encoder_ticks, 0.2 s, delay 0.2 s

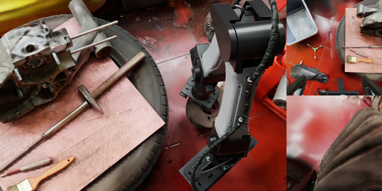R joints -33 118 27 2 0 40, 172 -359 83, 2 -1 -100, -96 -29 -1, 63. L joints 13 77 98 -84 5 12, 272 296 522, 46 2 -89, -1 -100 -2, 93. Camera 36 -21 1026, 26 -22 -94, -64 -76 0
1674,3389,2353,2070,2048,2508,63,2191,2923,3159,1092,2104,2189,93

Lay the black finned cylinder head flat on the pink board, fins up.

1667,3185,2373,1849,2049,2495,64,2191,2923,3159,1092,2104,2189,93
